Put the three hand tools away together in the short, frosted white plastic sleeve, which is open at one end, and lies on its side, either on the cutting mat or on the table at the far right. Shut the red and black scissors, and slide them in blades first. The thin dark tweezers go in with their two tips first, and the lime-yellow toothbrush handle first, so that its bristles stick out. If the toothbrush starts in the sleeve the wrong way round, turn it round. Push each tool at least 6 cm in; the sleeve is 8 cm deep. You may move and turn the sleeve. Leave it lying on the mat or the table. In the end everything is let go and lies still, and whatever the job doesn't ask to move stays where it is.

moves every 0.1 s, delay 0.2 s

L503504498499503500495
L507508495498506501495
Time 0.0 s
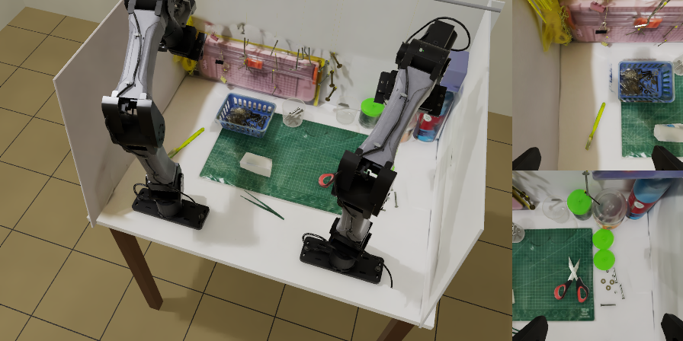C554 R584695437514588546595501469092 L455695481514587547595501469092

L514517490496513502491
L520521486495519502491
L525524482496524502491
L527522481497527502491
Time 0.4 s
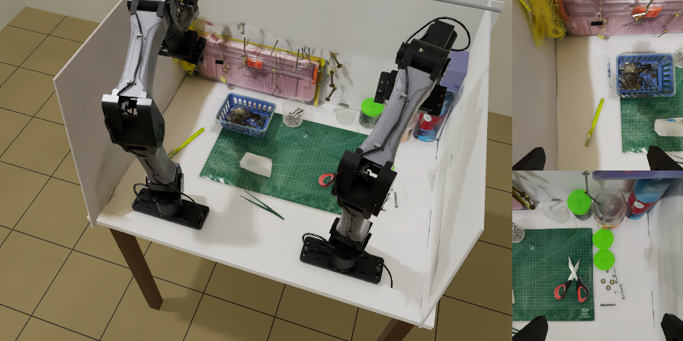C554 R584695437514588546595501469092 L457700480515590542593501464082

L529521480498528502491
L529520481499529502491
L529521481499528502492
L528521481498528502495
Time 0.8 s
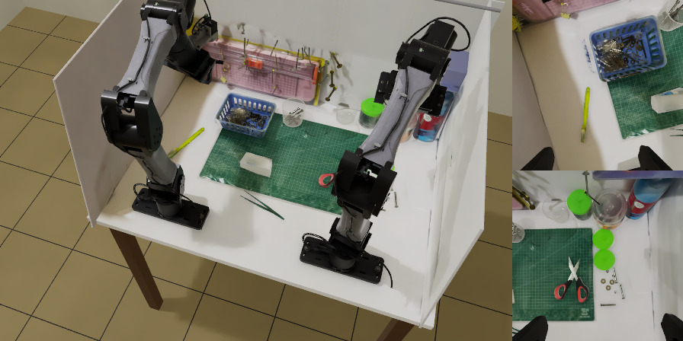C554 R584695437514588546595501469092 L464710474519594529581501442069

L528521482499528502500
L528522482499528502500
L528524481498528503500
L527525482498527504500
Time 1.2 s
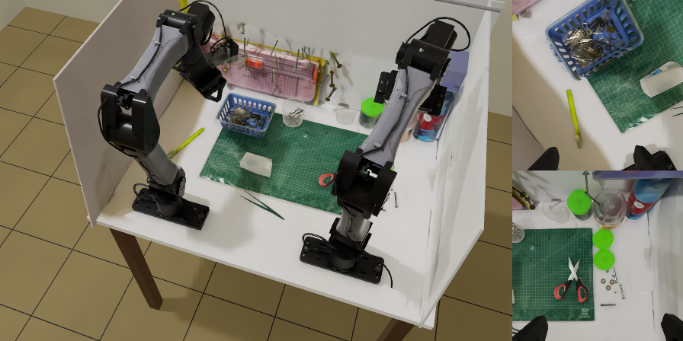C554 R584695437514588546595501469092 L472719468521596518562501422062

L527526483498527505500
L526529483498527506500
L524530484499526507500
L523530485499526507500
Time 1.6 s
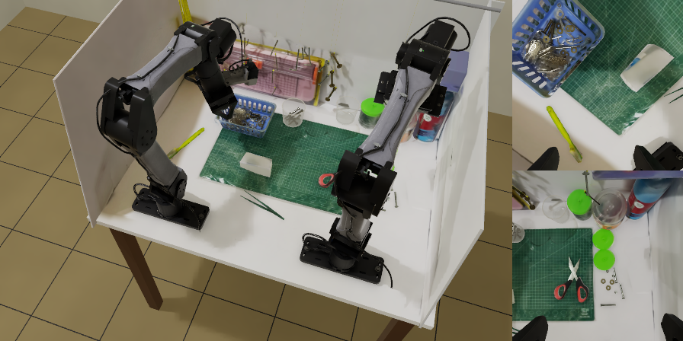C554 R584695437514588546595501469092 L481727461520598508538500407062

L522529485500526507500
L522530485500526508500
L521529485501525508500
L519527487502523507500
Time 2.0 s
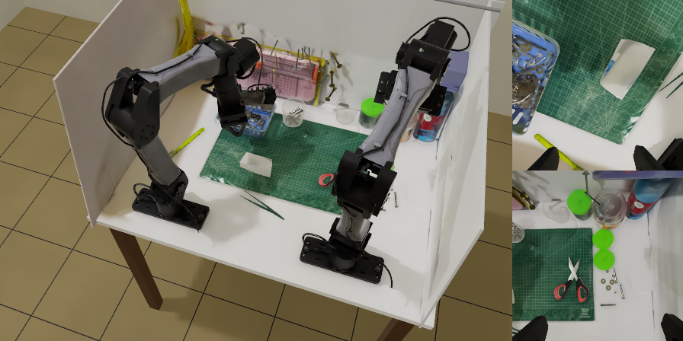C554 R584695437514588546595501469092 L489737456514599501511499401062

L514521491502518506500
L511517493502515505500
L509514494501513505500
L507514493501512505500
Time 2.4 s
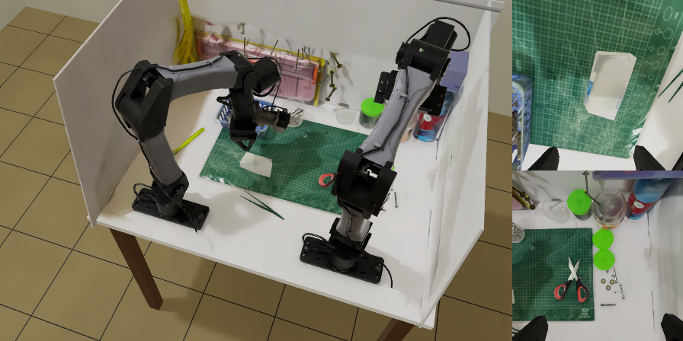C554 R584695437514588546595501469092 L495745451508600500489501401062

L504512493500510505500
L502511494500509504500
L501508495500507504500
L500508494500506504500
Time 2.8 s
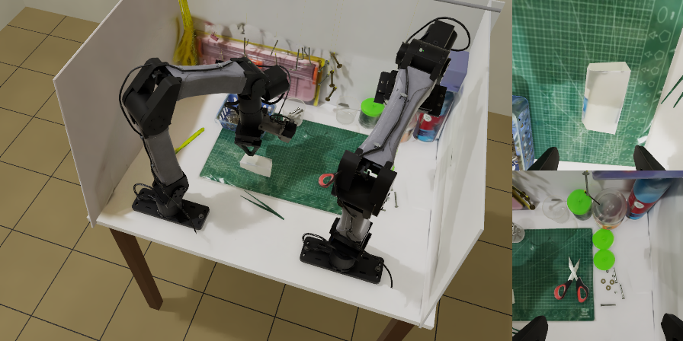C554 R584695437514588546595501469092 L499748450506600500478502402062

L501508494500506504500
L501509494500507504500
L500509494499506504500
L498507495499505504500
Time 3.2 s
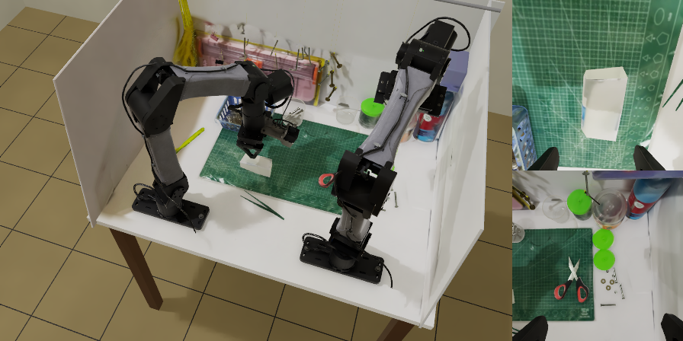C554 R584695437514588546595501469092 L500750449505600501473502404062

L496505496499503504500
L495504497499503503500
L495503497499502503500
L495503496499502503500
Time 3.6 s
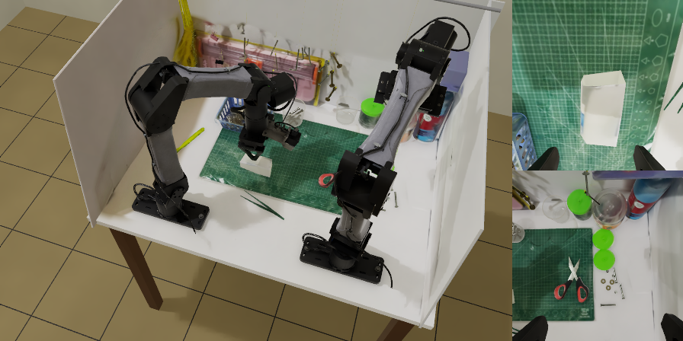C554 R584695437514588546595501469092 L501751449504600501470502405062

L495503496499502503500
L495503497499502503500
L496502497499501503500
L497501498
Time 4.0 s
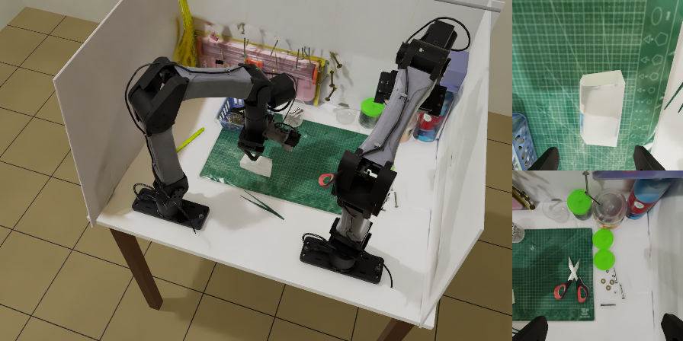C554 R584695437514588546595501469092 L501752448503600501469502405062

L497500498
L497500498
L497499498
L497499498
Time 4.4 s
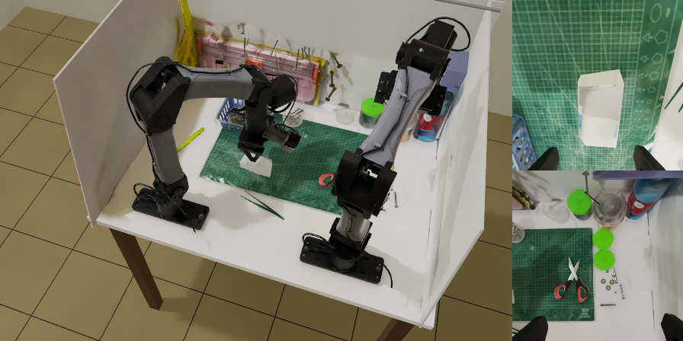C554 R584695437514588546595501469092 L501752448502600501468502405062

L498499499
hold
hold
hold
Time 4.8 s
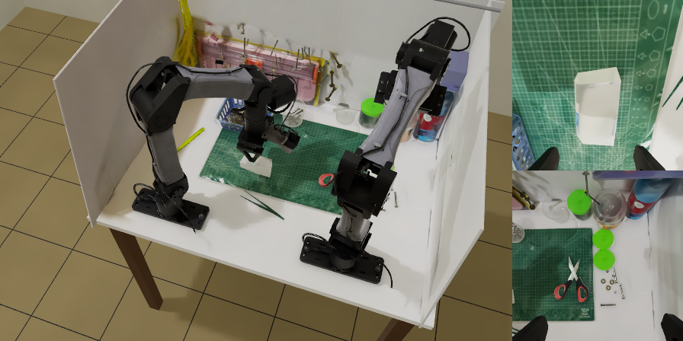C554 R584695437514588546595501469092 L500752448501600500468501405062

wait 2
L501506500
L501512501501501501500
L501518501
L502522501
L504522503
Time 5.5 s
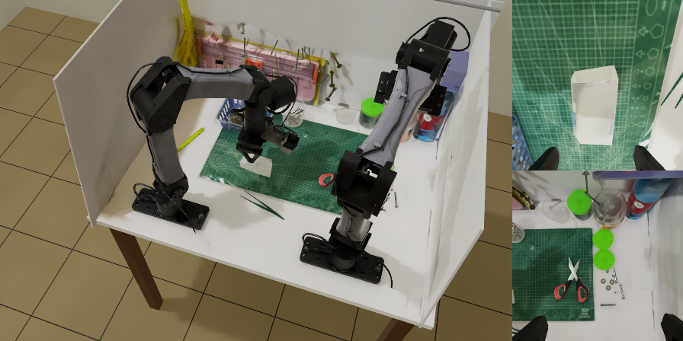C554 R584695437514588546595501469092 L499753447499600500468499405062

L507520504502500496500
L508521505502500496500
L509521505502500496500
L509520505502500496500
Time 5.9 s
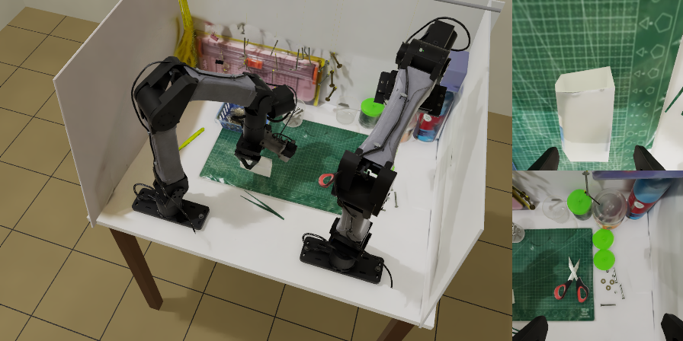C554 R584695437514588546595501469092 L498759446496600499468498405062

L509518505503500496500
L508513504502500496500
L507509504502500496500
L507505504502500496500
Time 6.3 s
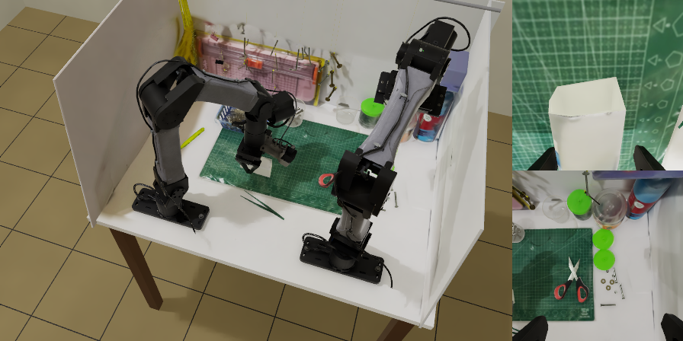C554 R584695437514588546595501469092 L498764447496600499467498405062

L506504503502500496500
L505504503502500497495
L505503502501500497495
L505502502501500497491
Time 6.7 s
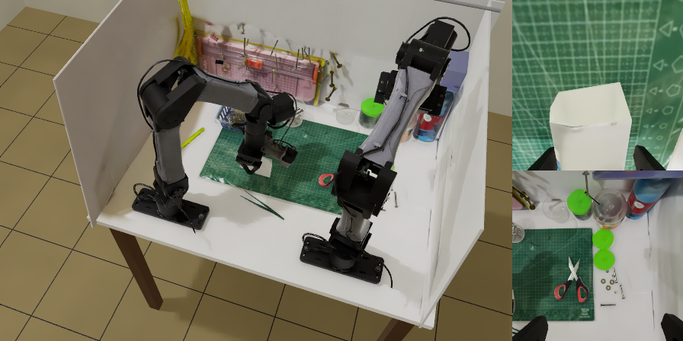C554 R584695437514588546595501469092 L499766447498600500467499405061

L504501502501500498491
L502501501500500499491
L501500500500500499491
L500500499500500500491
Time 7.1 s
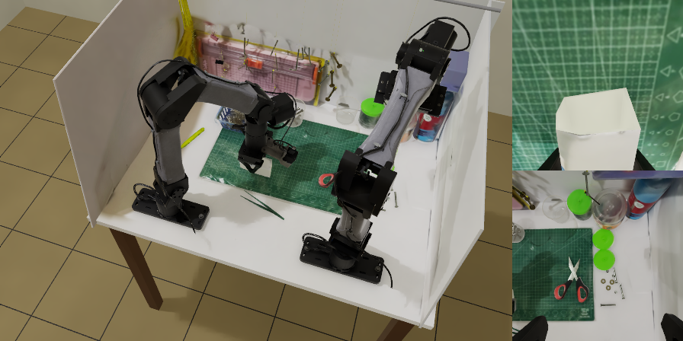C554 R584695437514588546595501469092 L500766448500600501467501406049

L499500499500500500491
L499500499500500500491
L499500499500500500495
L499500499500500500495
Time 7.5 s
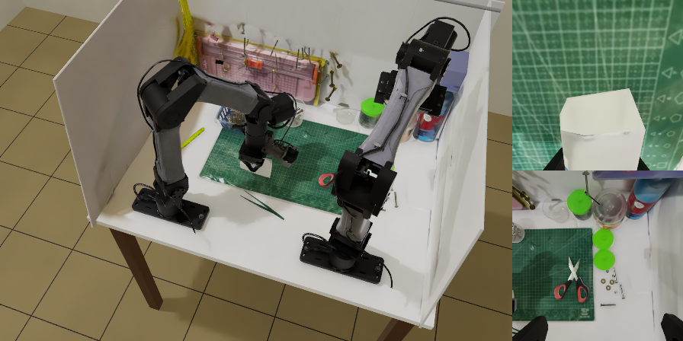C554 R584695437514588546595501469092 L500766448500600501467501406044

L499492499500500500495
L499485499500500500506
L501477500500504500500
L503469501500508500500
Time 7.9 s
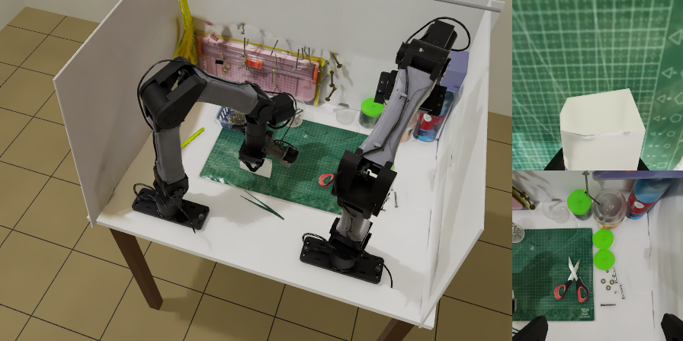C554 R584695437514588546595501469092 L500766448500600501467501406044

L508468503500516500500
L511472505500522499500
L510480503500527500500
L509486502499529501500
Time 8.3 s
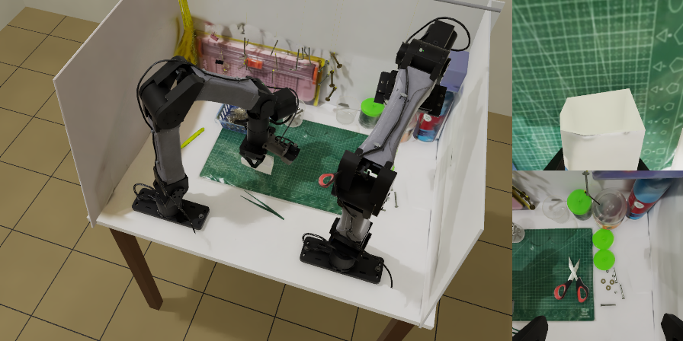C554 R584695437514588546595501469092 L502762449500600501460501408044

L509489502499530502500
L510492503499530502500
L511494503499531503500
L511494503499531503500
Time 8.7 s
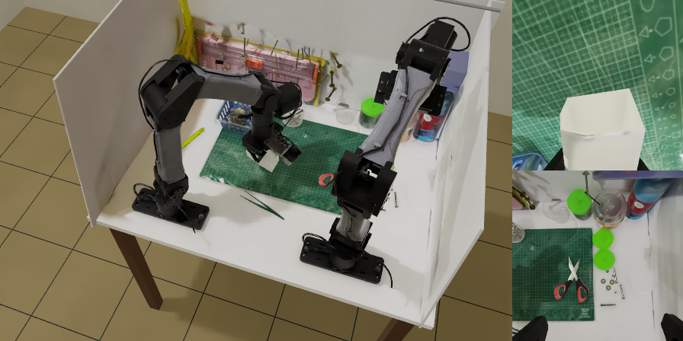C554 R584695437514588546595501469092 L505759450502600502438503422044

L511496504499530502500
L510498504499529502500
L507504503499523502500
L506507502499517502500
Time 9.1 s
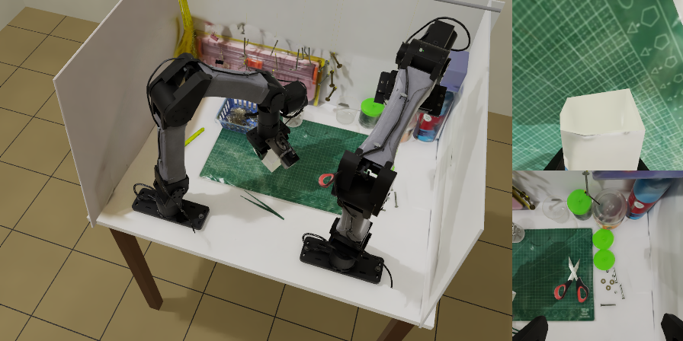C554 R584695437514588546595501469092 L508760452501600502418502443044

L506506502500511501500
L507506502500507499500
L506506502500504499500
L504508502
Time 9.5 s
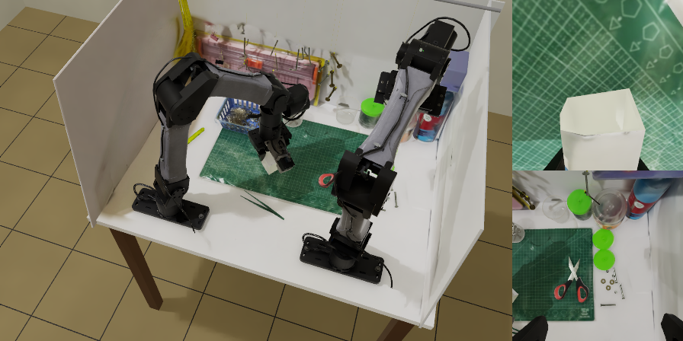C554 R584695437514588546595501469092 L509762452499600500410500456044

L501509500
L500510500
L501510500
L501508500
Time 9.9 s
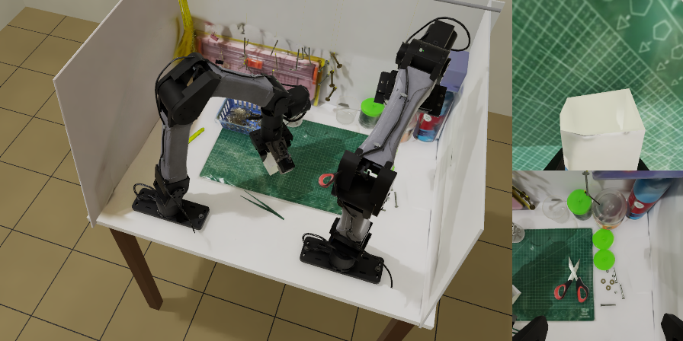C554 R584695437514588546595501469092 L510764452500600501409501458044

L501505500
L501502500
hold
hold
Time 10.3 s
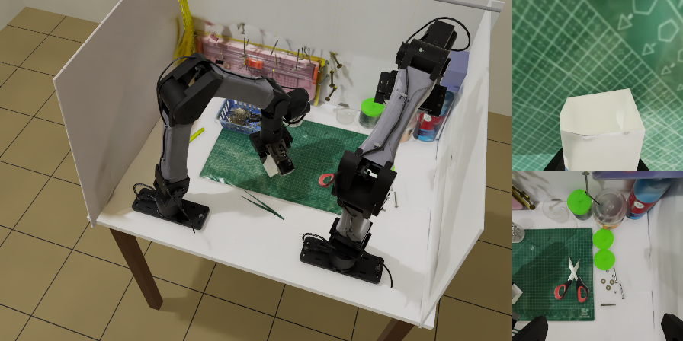C554 R584695437514588546595501469092 L510766452501600501409501458044

hold
hold
hold
hold
L501500500500500500521
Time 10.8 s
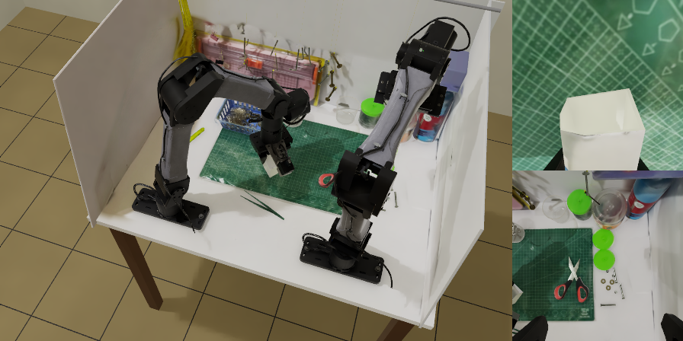C554 R584695437514588546595501469092 L510766452500600501409501458044

L501500500500500500521
L501499500500500500512
L502498500
L502497500
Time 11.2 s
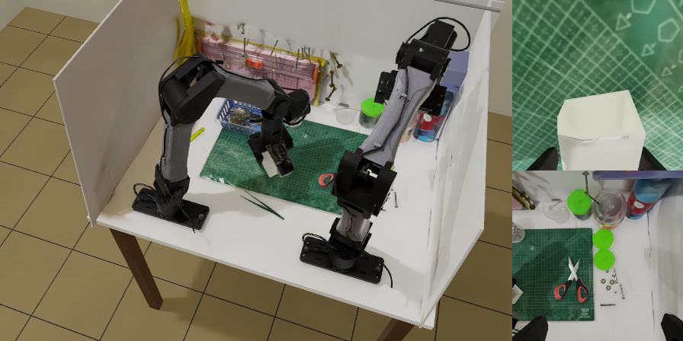C554 R584695437514588546595501469092 L510767452499600501409500459064

L501497500
L501490500
L500482500
L499470497
L497461494499499501500
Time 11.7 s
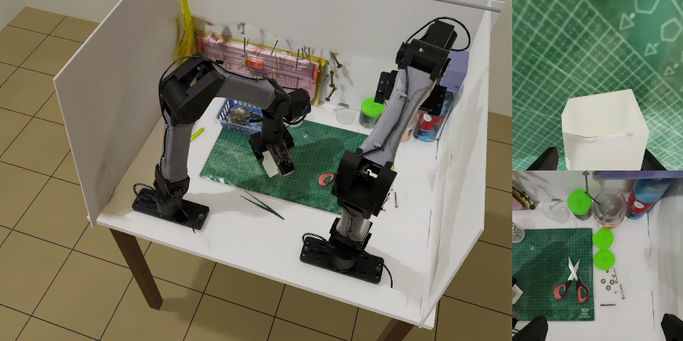C554 R584695437514588546595501469092 L511766453500600501409501459064

L495467478499494501495
L493476463499488500495
L491486457499485501491
L488495454498481502491
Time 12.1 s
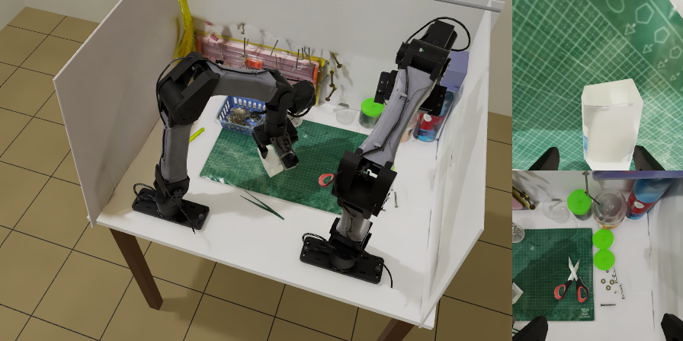C554 R584695437514588546595501469092 L513758451501600502409502458061

L487499455498478502491
L488500456498477502491
L490499456499476501491
L491499457499475500491
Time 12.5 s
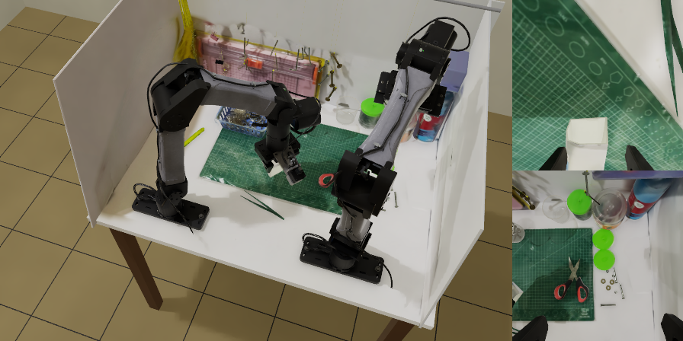C554 R584695437514588546595501469092 L514756438501600501413501450049

L490499458499476500494
L490499473499481500500
L492499479500482499500
L492500481500483499500
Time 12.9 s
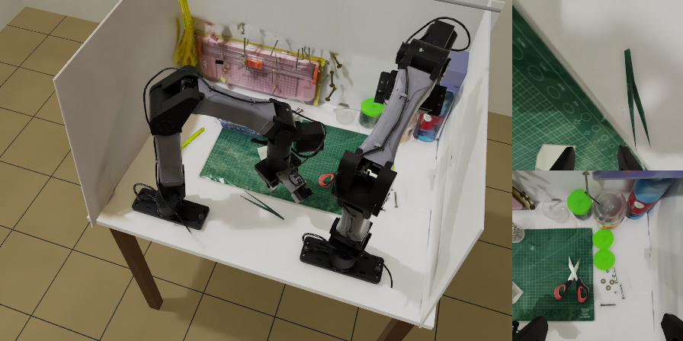C554 R584695437514588546595501469092 L514757422500600501423501436037

L493501479500485499500
L494500481500487499500
L495500486500487498500
L495500490500489498500
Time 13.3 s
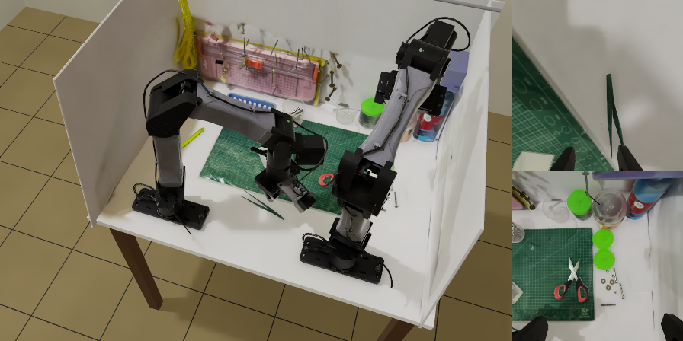C554 R584695437514588546595501469092 L513757415499600501430500428036

L496503493500491498500
L497504496500492498500
L498506497500494497500
L499508497500494497500
